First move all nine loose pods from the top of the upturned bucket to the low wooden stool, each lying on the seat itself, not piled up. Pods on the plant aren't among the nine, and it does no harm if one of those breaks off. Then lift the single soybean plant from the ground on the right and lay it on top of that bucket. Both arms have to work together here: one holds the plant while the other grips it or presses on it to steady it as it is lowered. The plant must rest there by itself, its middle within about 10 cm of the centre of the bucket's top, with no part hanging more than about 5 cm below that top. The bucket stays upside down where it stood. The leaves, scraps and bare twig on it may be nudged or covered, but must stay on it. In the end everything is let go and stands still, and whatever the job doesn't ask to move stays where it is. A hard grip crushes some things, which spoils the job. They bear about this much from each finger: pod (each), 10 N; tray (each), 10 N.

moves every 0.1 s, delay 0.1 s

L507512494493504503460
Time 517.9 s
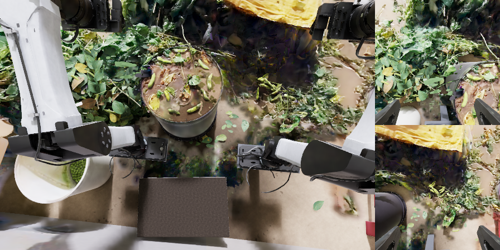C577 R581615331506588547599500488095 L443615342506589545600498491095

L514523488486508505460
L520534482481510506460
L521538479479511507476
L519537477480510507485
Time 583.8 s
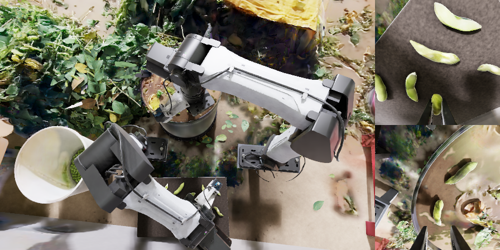C577 R499653298502600499449502586030 L499692220500600500577500436012

R498518498 L499517500
R495510500501502503500 L498510502
R495505501501501503500 L498506503
R496500500 L497505504
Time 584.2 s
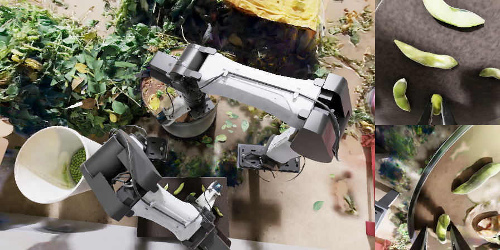C577 R499658297503600498450503586030 L500696218501600500576499436012

R496500500 L496505505
R496500499 L496505505501499501511
R496500499 L495505506502499501511
R497500499 L496504505502499501507
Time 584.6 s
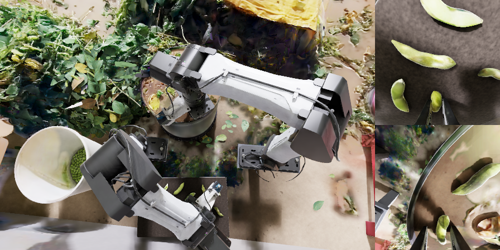C577 R499658297503600498450503586030 L499696219501600500576499436022

R498500499 L498502503
R498499499 L499501502
R498499499
R498499499500500500480 L499489502
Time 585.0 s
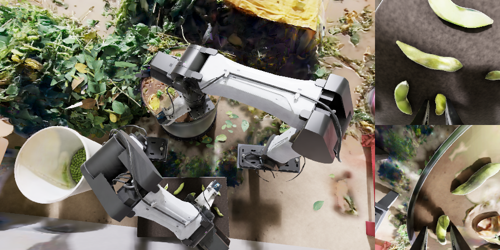C577 R499658297503600499451502587030 L499697219500600500577500436022

R498499499500500500480 L499477502
R499499500500500500489 L497467505500502500507
R502499499 L496458507499505499507
R503495499 L494456511499508498500
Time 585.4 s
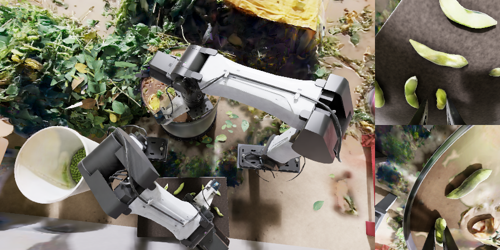C577 R498658298500600499451501587011 L498692221499600501577501436029

R503491499 L490459516500511499500
R503481499 L486463520501514499500
R502472499 L483466524501516499500
R509473487500508500500 L480468527502518499500
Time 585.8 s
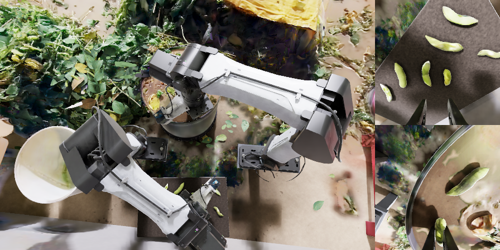C577 R497655298499600500451500587011 L494680224502600499570498428029

R518479473499516499500 L477470531503519499500
R527489461498523500500 L476471531503520499500
R530493457497527502500 L474472532504520498500
R529503460497530503500 L473471532504520497500
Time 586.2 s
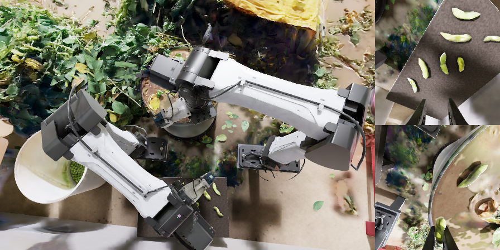C577 R502651288497600500465499594011 L487672231503600498557497418029

R525510463497531504500 L472472532505521496500
R520516466497531506500 L472472533505521495500
R516517468498532508500 L472473535506521494500
R513516469498532510500 L474473537507520494500
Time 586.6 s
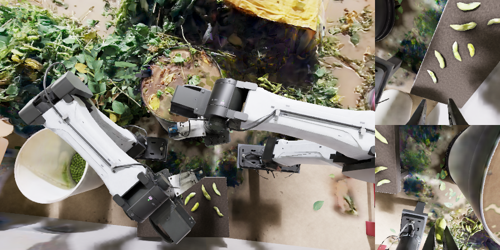C577 R512656275494600497491502600011 L478663238508600497540494408029

R511516470497532511500 L476474539507520493500
R509516470497533511500 L481475541508519493500
R507516469497533511500 L486474542508519492500
R501516468498533507500 L494475544508519493500
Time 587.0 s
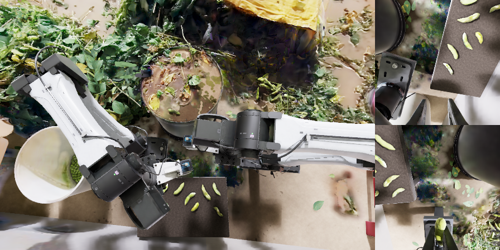C577 R518663262485599496515506599011 L471656248514599499523496403029

R495516469498534503500 L501474545507519493500
R489517471500534499500 L510477546505518497500
R487519472501534497500 L514481545505520500500
R486520472501532495500 L517485540503524504500
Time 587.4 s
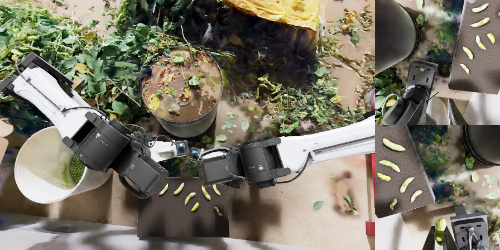C577 R519669249488599497538507592011 L473650264517598503518500402029

R486519471501531496500 L518486534501530506500
R485517470501530498500 L521486530499533506500
R483515467501528499500 L523485530499533505500
R480514465500527501500 L523485531498531504500
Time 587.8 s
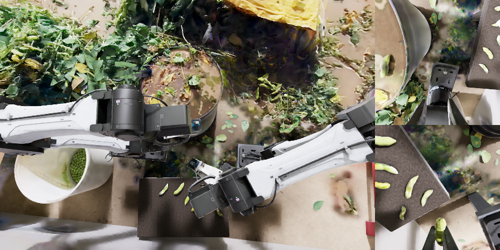C577 R518677239499600501559500581011 L478648277505600503504502400029

R479514463499526502500 L522485533498528502500
R480515461499523502500 L518488532498523501500
R481515460499521502500 L514491530499519500500
R482514462499518503500 L512491526499516497500
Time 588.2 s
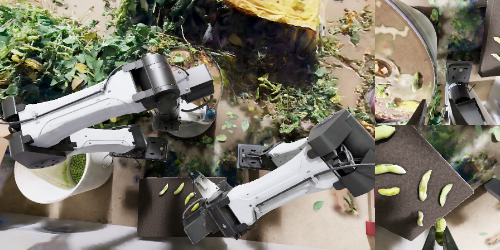C577 R515684227502600501574498567011 L483647288495600499486498401029

R484509473499514504500 L510492519500512496500
R486507478499512504500 L506496513501509495500
R487506481500510503500 L504499509501507495500
R488506481500508502500 L502501508501504495500
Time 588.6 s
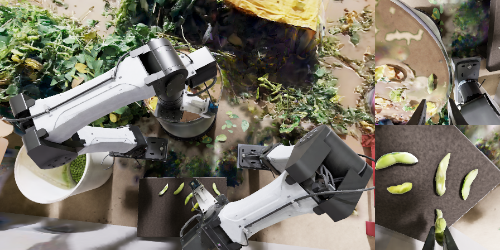C577 R513688219502600500581499558011 L483647293495600498479497402029

R489505483501507502500 L501503507501503496500
R490504487501506502500 L500503505501503496500
R491503489501505502500 L501501505501503495500
R491502491501504502500 L501500505501502495500
